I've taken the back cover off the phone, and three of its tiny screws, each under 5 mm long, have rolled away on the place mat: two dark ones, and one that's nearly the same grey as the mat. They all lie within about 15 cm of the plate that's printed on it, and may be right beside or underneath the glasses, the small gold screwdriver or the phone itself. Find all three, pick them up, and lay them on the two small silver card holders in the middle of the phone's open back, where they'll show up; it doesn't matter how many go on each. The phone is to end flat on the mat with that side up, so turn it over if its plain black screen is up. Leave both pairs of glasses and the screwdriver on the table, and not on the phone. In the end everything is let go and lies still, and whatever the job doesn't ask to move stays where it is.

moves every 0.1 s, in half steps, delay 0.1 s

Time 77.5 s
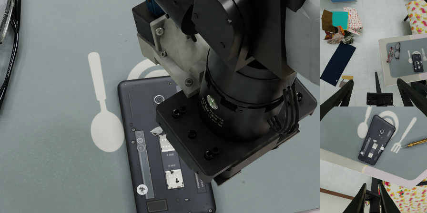C564 R523641310500600496582502557030 L424591318501588548600497504093

hold
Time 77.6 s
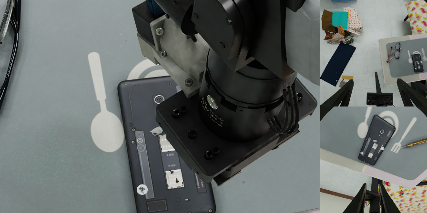C564 R523641310500600496582502557030 L424591318501588548600497504093

done
